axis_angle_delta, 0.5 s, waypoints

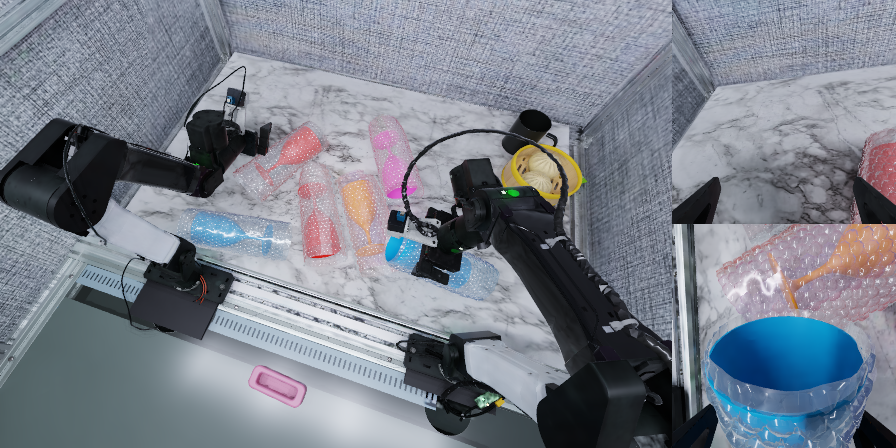R 179 -178 108, 0 32 -95, 100 1 0, 93. L 387 298 123, 95 6 -30, 2 -99 -14, 93. Camera -91 -80 710, 41 13 -90, 30 -95 0

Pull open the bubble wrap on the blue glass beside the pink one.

right position: 0.0 -0.1 -1.1; rotation: -0.57 0.57 -0.59 1.3; gripper: 8.6
left position: 0.0 0.0 0.0
